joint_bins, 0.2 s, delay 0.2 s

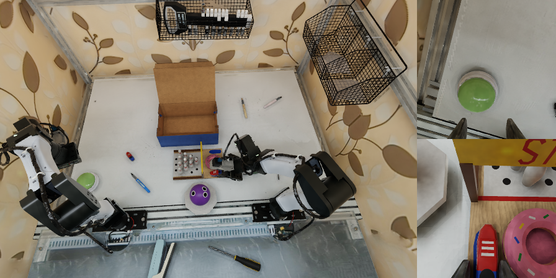R joints 30 78 23 -7 -37 -50, 166 -91 20, 1 71 -71, 100 -1 1, 27. L joints 40 76 65 -69 4 20, 198 456 144, 16 6 -99, 34 -94 0, 38. Camera -141 -33 889, 48 -2 -88, -6 -100 -1

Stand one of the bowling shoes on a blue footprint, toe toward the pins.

130 106 148 85 129 130 72 128 128 128 128 128 128 105
